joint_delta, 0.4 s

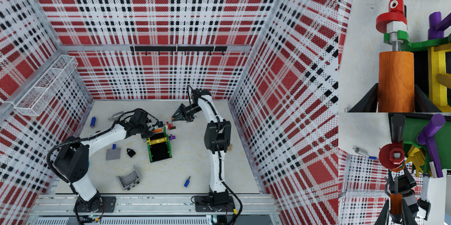R joints 8 131 126 -89 -59 78, 408 -102 193, -15 85 -51, -96 -24 -12, 16. L joints -34 101 73 -22 4 47, 380 28 121, 47 -42 -77, -88 -22 -42, 48. Camera -124 -71 879, 65 0 -76, 0 -100 0

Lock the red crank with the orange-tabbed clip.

R500497489503498501484 L500500500500500500455
